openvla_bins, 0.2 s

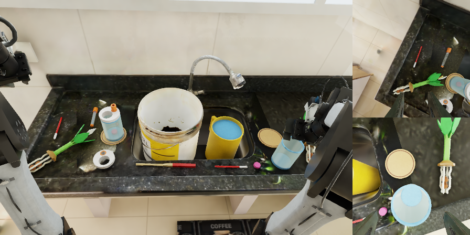R 411 65 723, 10 25 96, 96 23 -16, 90. L -465 -104 642, -26 30 92, 88 -31 35, 34. Camera 702, 4 -70 -71

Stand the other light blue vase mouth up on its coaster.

128 128 128 127 128 128 251 128 128 128 128 128 128 94
